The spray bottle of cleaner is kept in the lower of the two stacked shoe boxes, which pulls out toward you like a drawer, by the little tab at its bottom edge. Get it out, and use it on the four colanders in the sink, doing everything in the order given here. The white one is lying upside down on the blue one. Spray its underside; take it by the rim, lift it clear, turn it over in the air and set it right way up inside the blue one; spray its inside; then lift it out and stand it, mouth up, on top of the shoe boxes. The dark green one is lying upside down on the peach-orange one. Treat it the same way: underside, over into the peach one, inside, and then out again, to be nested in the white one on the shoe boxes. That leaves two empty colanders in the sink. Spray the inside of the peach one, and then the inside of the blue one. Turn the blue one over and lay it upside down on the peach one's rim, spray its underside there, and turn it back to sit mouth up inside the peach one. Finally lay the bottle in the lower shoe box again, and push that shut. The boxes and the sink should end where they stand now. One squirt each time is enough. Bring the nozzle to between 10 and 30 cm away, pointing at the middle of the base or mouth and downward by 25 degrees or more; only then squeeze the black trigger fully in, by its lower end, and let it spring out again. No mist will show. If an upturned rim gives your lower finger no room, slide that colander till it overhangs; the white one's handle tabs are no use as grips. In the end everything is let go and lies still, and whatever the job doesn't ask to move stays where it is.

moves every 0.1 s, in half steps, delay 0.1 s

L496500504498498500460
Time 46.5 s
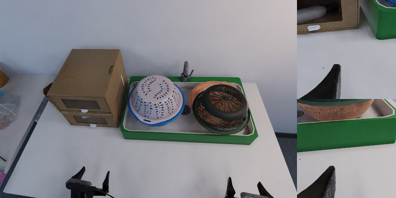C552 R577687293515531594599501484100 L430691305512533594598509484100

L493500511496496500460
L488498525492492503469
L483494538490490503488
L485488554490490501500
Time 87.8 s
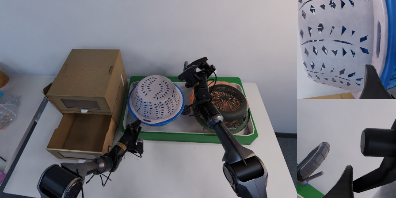C552 R545641405511512599568427501067 L474685357547517586493599484057

L506446501479494472500
L513432509473494464500
L517426514470492461500
L522426522468492461500
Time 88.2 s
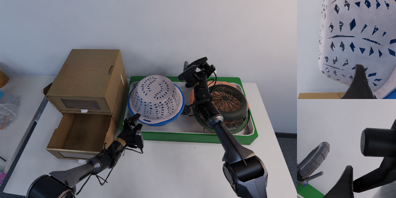C552 R545641405511512599568427501067 L475674359547519586510596473060

L524428526466492461500
L527430532466492459500
L527432534466490459500
L532436539466490461500
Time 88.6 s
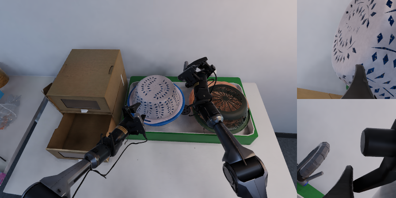C552 R545641405511512599568427501067 L479661365547523586533585459060

L536442545467490463500
L539460557464490461500
L542476564465490463500
L532496547474492474500
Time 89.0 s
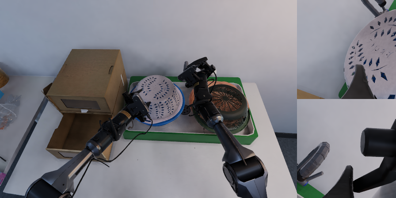C552 R545641405511512599568427501067 L484650374546526585553569450060

L533506551474492474500
L538508561473490472500
L533510553476492476500
L533514557476490476500
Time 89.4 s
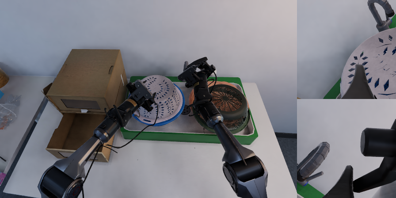C552 R545641405511512599568427501067 L489649383546530584565553446060

L536518565476490476500
L531518557478490478500
L533524559478490478500
L534528565476488474500
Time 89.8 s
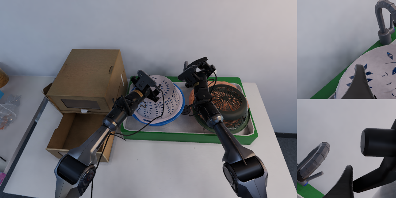C552 R545641405511512599568427501067 L494650393545534583574538445060

L529524554480490478500
L527530550480492480500
L524530546482492480500
L524526546482492480500
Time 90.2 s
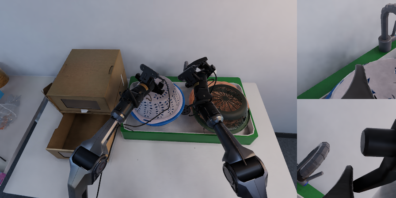C552 R545641405511512599568427501067 L499653402544536582581523446060

L519524534484492483500
L515524529487494485500
L510522523489494487500
L510520521491496489500
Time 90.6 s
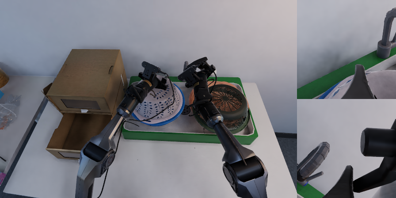C552 R545641405511512599568427501067 L501655407544538582585511449060

L510520519491496491500
L510520517493496491500
L505518514493496495500
L505518514493498495500
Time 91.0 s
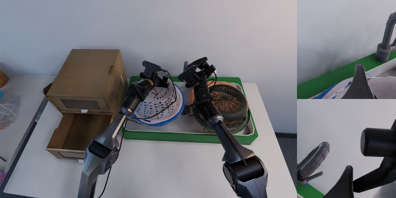C552 R545641405511512599568427501067 L503657409544538581587505451060

L505518514493498495500
L505516512495498494500
L503514508
L502512504
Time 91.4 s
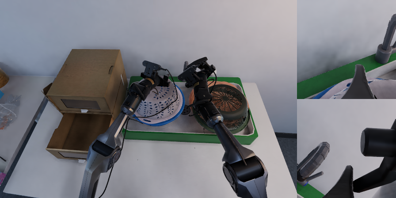C552 R545641405511512599568427501067 L504658410544538581588502452060

L500510502
L500510502
L502508502
L502508502
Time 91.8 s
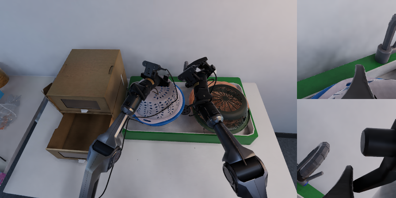C552 R545641405511512599568427501067 L503658411544539581588501452060

L502506502
hold
hold
hold
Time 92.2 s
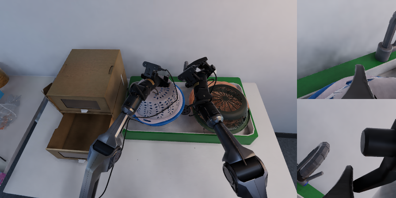C552 R545641405511512599568427501067 L504659411544539581588501452060

hold
L500506500
L500514502498500502500
L500520502
L500520500
L500516500
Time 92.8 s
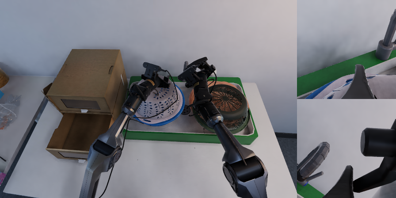C552 R545641405511512599568427501067 L504662411544540580588501452060

L500508500
L495510492
L493510487
L488510481
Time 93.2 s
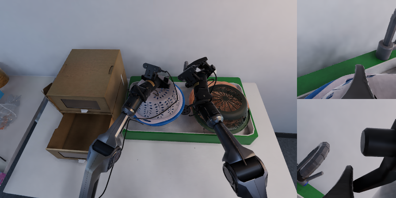C552 R545641405511512599568427501067 L503661410544539581588501452060

L486510477
L486510473
L486510473
L488510481
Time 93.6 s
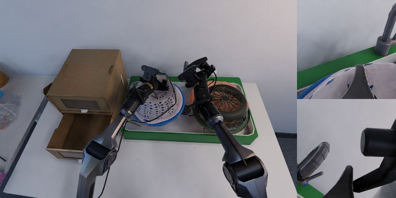C552 R545641405511512599568427501067 L501662407544539581588500452060

L490510483
L490510483
L488510481
L491510485
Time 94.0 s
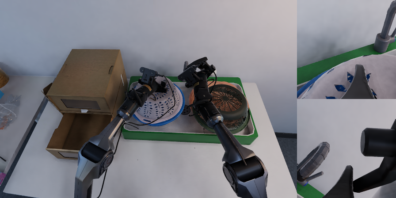C552 R545641405511512599568427501067 L500662404544539581588500452060

L491510487
L491510485
L493510485
L495510490
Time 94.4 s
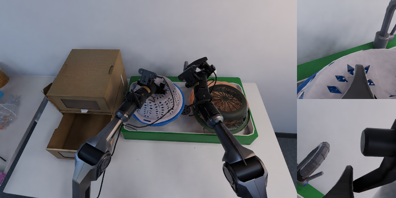C552 R545641405511512599568427501067 L499662402544539581588500452060

L497508494
L498508496
L498510496
L498510496
L498508496
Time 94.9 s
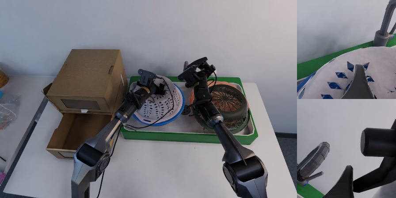C552 R545641405511512599568427501067 L499662402544539581588500452060

L498508498
L500508498
L500508498
L500508500
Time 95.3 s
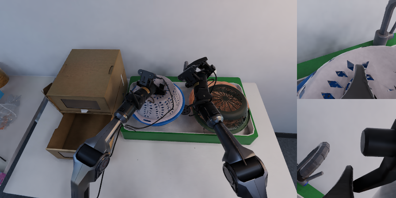C552 R545641405511512599568427501067 L499662401544539581588500452060

L500506500
L500506500
L500506500
L500506500
L500506500
L500506500
L500506500
L500504500
L500504500
L500504500
L500504500
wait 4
L500488500498500500540
L500474498498500500540
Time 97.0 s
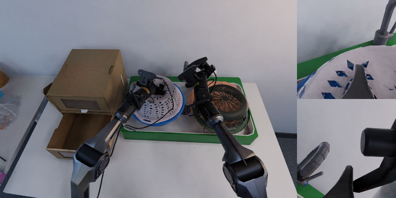C552 R545641405511512599568427501067 L498662401544539581588501452073

L496464498496500498527
L496450498497502494507
L478450506493506485500
L463450513490508473500
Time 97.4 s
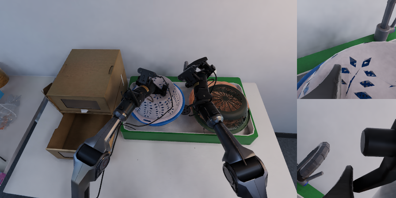C552 R545641405511512599568427501067 L497661401544546577587499451099

L445452519487510463500
L440452520484510457500
L441456517482510457500
L445460515482510459500
